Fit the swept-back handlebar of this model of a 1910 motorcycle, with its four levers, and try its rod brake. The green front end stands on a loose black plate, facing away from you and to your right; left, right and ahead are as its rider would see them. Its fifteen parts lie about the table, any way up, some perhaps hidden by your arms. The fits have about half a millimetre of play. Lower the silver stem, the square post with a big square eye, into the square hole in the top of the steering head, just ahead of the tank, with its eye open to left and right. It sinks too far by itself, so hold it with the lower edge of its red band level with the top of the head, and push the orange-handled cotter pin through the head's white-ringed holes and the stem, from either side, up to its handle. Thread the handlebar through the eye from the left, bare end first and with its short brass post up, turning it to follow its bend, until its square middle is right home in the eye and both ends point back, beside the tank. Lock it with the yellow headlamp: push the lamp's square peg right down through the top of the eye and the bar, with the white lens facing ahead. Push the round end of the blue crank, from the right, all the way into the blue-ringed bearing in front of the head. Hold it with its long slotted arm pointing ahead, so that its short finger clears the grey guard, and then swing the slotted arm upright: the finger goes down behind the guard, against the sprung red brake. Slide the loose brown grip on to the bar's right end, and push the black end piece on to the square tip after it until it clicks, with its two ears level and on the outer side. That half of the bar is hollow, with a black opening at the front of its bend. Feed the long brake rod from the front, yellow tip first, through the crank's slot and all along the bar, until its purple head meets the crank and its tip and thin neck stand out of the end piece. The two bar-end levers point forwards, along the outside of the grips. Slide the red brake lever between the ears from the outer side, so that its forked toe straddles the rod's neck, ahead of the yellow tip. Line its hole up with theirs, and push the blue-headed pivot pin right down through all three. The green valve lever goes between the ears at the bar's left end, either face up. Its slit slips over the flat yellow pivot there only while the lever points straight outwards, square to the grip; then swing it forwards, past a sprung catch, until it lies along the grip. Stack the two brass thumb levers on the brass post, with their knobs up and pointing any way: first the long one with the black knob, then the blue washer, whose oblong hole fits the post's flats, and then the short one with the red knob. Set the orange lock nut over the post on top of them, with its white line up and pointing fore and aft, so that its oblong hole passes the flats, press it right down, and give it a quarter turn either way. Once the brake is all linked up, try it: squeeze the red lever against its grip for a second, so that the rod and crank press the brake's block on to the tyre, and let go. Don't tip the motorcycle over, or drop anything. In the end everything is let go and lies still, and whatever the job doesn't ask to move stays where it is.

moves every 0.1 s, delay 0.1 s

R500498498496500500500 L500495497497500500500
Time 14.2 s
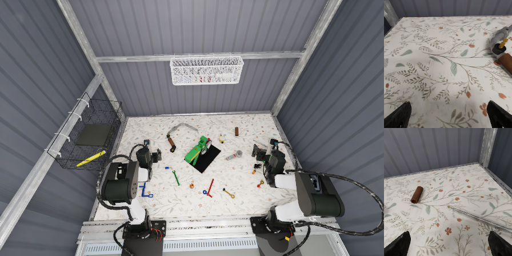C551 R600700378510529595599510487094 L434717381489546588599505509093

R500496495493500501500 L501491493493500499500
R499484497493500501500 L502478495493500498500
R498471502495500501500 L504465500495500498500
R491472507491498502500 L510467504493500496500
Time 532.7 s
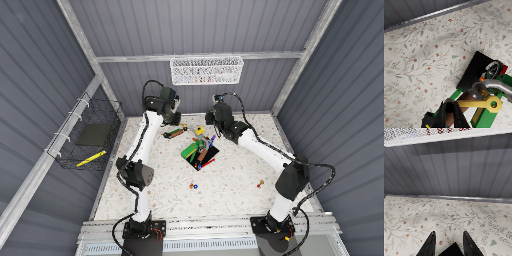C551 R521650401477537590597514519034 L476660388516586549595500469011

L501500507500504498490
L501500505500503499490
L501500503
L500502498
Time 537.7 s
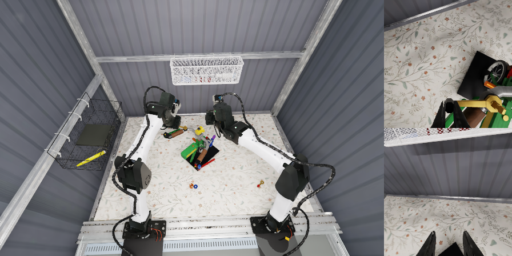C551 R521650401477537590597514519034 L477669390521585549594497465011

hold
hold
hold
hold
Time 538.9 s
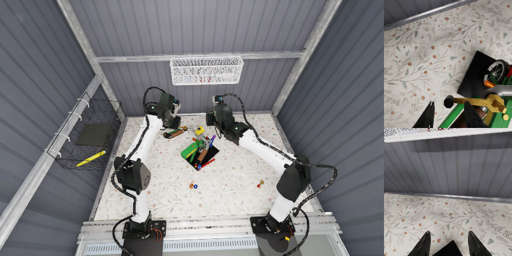C551 R523651398477538590597509522046 L476667389521585549594497466037

R509487459511489481500 L509472470492493486500
R509487458512488480500 L514478466488490482500
R511492458513488478500 L517483465485489480500
R512496459513488477500 L519484464483488478500
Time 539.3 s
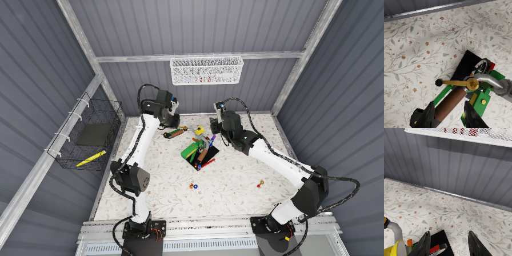C551 R526648384472535590594489533046 L479660382528584545595482474037

R513500460514489476500 L520483464482488478500
R513502460514489476500 L522482463481487478500
R513506461514489476500 L522481464481488478500
R514508462514489476500 L522482464480488479500
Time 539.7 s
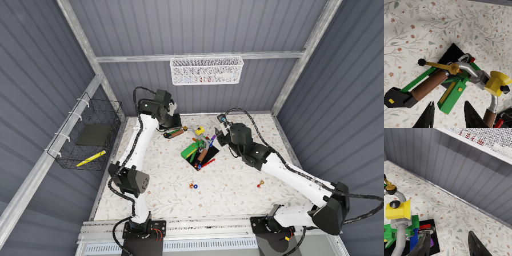C551 R531649369468530590583464542046 L484656374540584537591461491037

R513511463514489477500 L521483467480489479500
R512513462514489479500 L520484470480490480500
R507511473511492484500 L516487476484492484500
R502511472509491488500 L514488479485494486500
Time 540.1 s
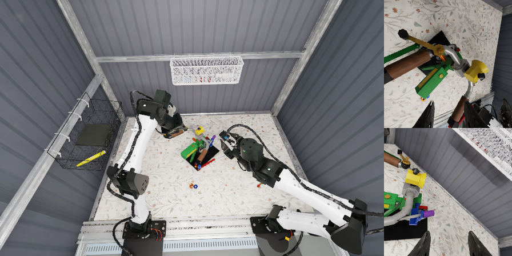C551 R536653356463526589569443545046 L489653368551581529583445509037

R497512469507490492500 L513488481486494486500
R496517462506488493500 L514488482485494486500
R494516459503488497500 L513488483484494485500
R492515460501488501500 L513488482484495485500
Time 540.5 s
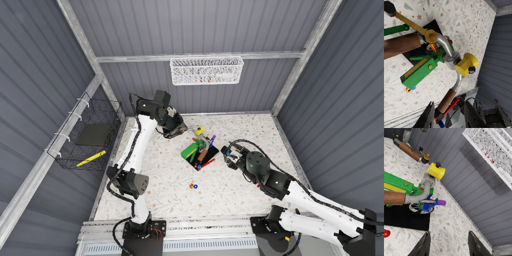C551 R535656344453523585559437549046 L492650366558578523575438521037

R489517460499488503500 L513489483484495485500
R490523459496488503500 L511489484483495486500
R491524459494488504500 L510489485482494486500
R493525460492488505500 L510489485481494486500
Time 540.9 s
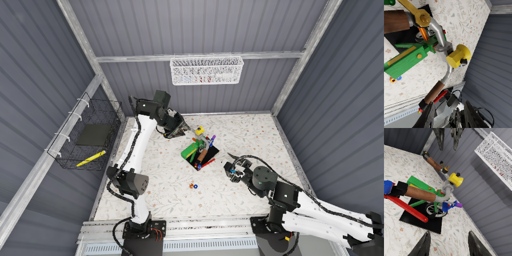C551 R532658330439519577554439558046 L495648363566573518566432532037

R495527460491488505500 L510489485481495486500
R496529460490487505500 L510489485480495485500
R496529463490488504500 L509489486480496486500
R497530463489488504500 L509489486479496486500
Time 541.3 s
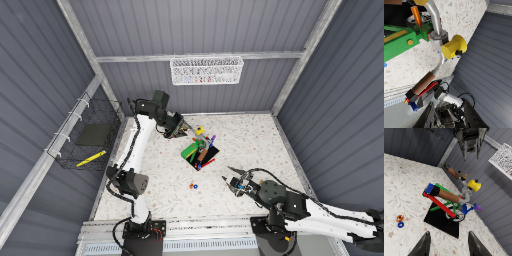C551 R532661316426517565549447570046 L497644362574566513555430545037

R496534462489487503500 L509489485478496486500
R498532466489488503500 L509490487479496487500
R496534468488488502500 L509490487478496486500
R493535468487487501500 L508489487476496486500
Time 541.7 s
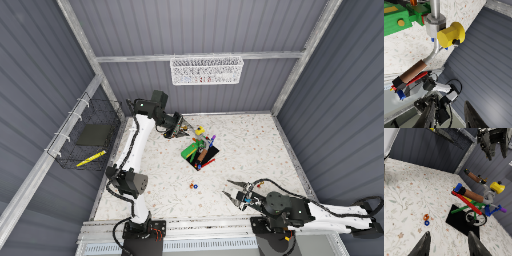C551 R531668304416518551540456581046 L499641360580560508545432557037

R492534471488488499500 L507490488478497487500
R483536481488490497500 L507487489479498487500
R475537491487491495500 L507488489479498488500
R471536496488492494500 L506489489480498489500
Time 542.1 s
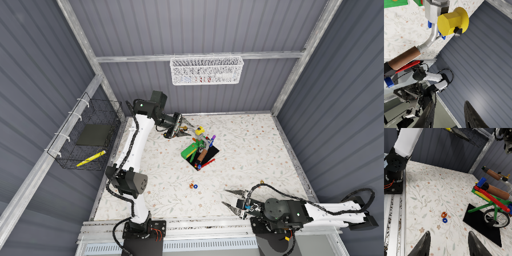C551 R527677298412525540530464588046 L500638358585552503536437568037

R470534504488494495500 L505490490480499490500
R471528509489494498500 L504491491480499490500
R474521511490495500500 L503492492482499491500
R477523513490495501500 L503494492482499492500
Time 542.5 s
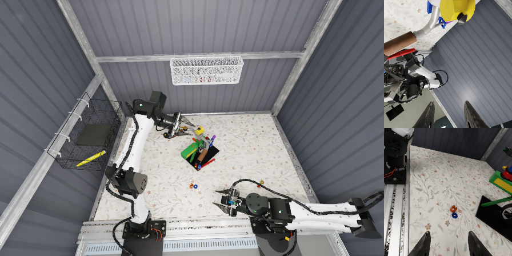C551 R520689303415539537526470592046 L501635357589546500530442576037

R478523514489495502500 L503495492482500493500
R481522516490495502500 L503496491483500493500
R484525517489496502500 L502498492485500494500
R486524518489495503500 L502499494487501495500
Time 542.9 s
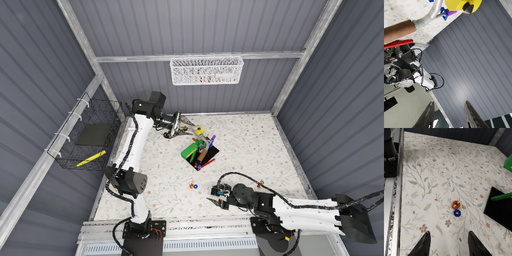C551 R515699310418547532525478594046 L501634356591542497527448581037

R487523518490496504500 L501499495490501496500
R491523517490496505500 L501497495491501496500
R492519515491495506500 L501498496492501497500
R494516514491495506500 L501498496492501497500
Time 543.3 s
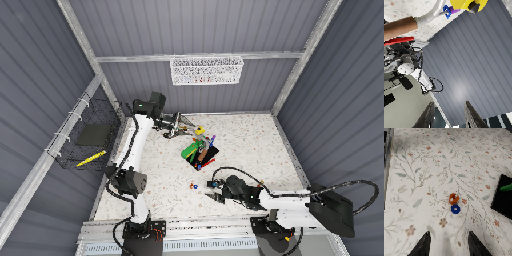C551 R514709319419552528526489596046 L501634356591541496527449582037

R495509507494495506500 L501499497493501497500
R493506503495495506500 L501501499495500498500
R492504503497495506500 L501502500496500499500
R494508505496497504500
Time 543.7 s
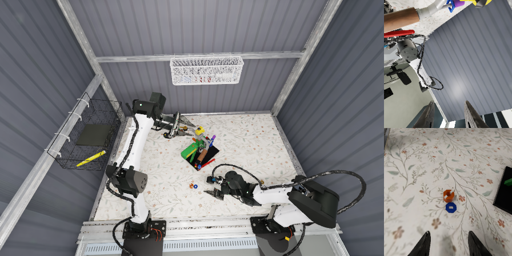C551 R514714322417551524525495597046 L502633355592539494526453584037

R495508505496497503500 L500502501
R494503503497497504500 L500502501
R493501502498497504500
R492502501498497503500
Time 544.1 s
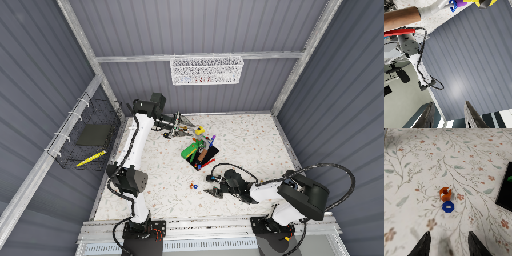C551 R513716324417551523525497597046 L502634355592538493526455585037

R491504501498498502500
R490505502498498502500
R492505500498498502500
R495503499498498502500
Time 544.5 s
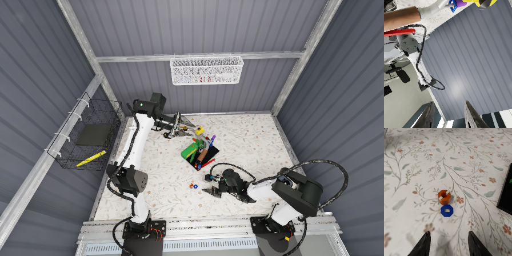C551 R511718325417551522525497597046 L502634355592538493526455585037

R496501497498498502500
R497500497498498502500
R497501497497498501500
R497502496497498501500
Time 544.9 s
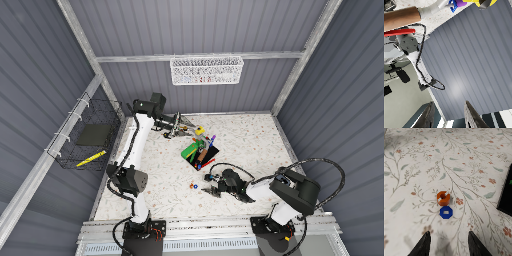C551 R511718325416550522524497597046 L502634355592538493526455585037

R498502497497499501500
R499502497
R500501498
hold
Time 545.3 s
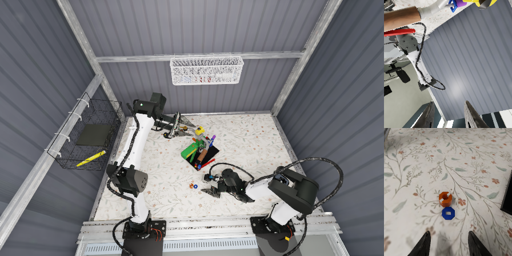C551 R510718325416549521524500597046 L502634355592538493526455585037

hold
hold
hold
R495503503501502500500
R490505506502504500500
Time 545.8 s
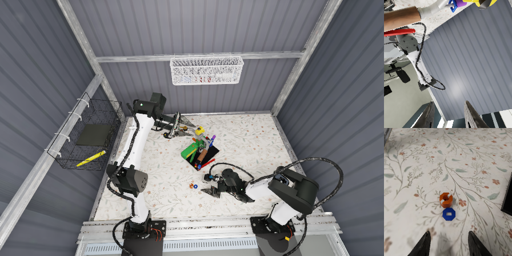C551 R510718325415549520524500597046 L502634355592538493526455585037

R486508507502504500500
R484506507502504501500
R487502508503504501500
R489501508503503501500
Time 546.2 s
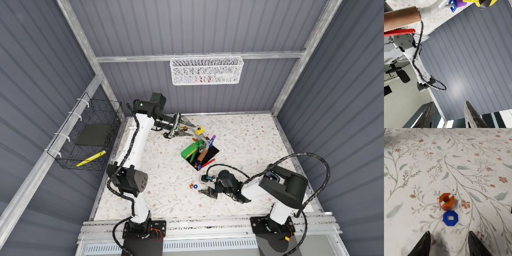C551 R506722325416550521525501597046 L502634355592538493526455585037

R490500508503503501500
R490501507502503501500
R491502506502502500500
R491501506
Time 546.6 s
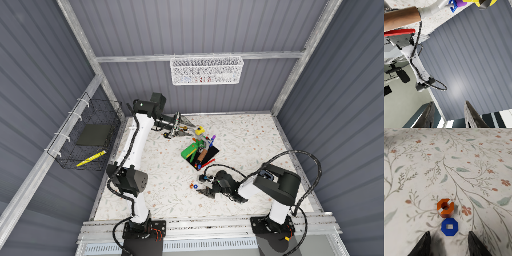C551 R504723326416550522525501597046 L502634355592538493526455585037

R493500506502502500500
R494501505
R495503504
R496502503
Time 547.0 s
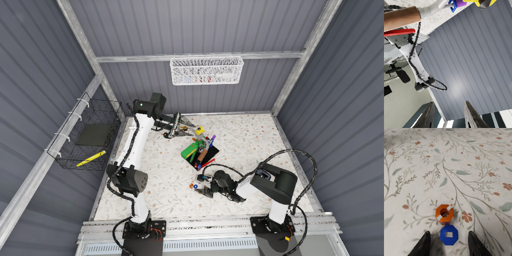C551 R501723327415549522525501597046 L502634355592538493526455585037

R498502503
R500503502
R501502502
R501502502
R501503502
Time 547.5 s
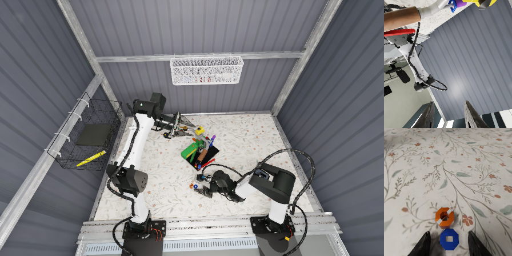C551 R501723327415548522526500597046 L502634355592538493526455585037

R501503502
R501503502
R501503502
R501503501
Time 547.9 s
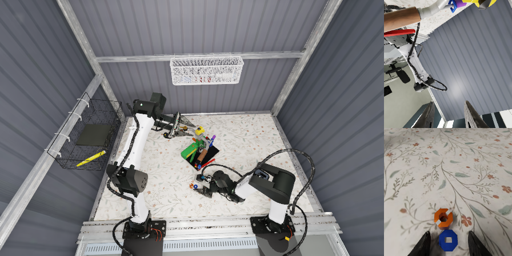C551 R501723327416548524527499596046 L502634355592539493526454585037

R501503500
R502503499
R502503499
R503504500
R504505501
R504505501
R504505500
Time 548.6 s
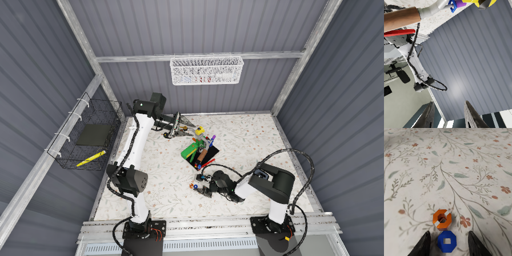C551 R500723328416548524527499596046 L502634355592539493526454585037

R504505498
R504505498
R504505498499500498460
R504505498499500498460
